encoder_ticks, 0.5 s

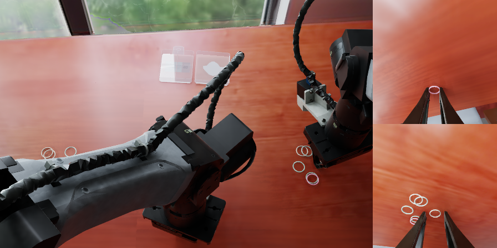R joints -1 108 69 -51 0 -23, 328 -234 13, -1 0 -100, 38 -92 0, 34. L joints -47 104 63 -50 0 -25, 210 4 13, -1 0 -100, -38 -92 0, 19. Camera -1 0 696, 50 0 -87, 0 -100 0
2040,3277,2830,1466,2050,1786,34,1513,3230,2770,1483,2049,1769,19

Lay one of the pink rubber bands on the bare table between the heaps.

2040,3277,2830,1466,2050,1786,16,1513,3230,2769,1484,2049,1768,35
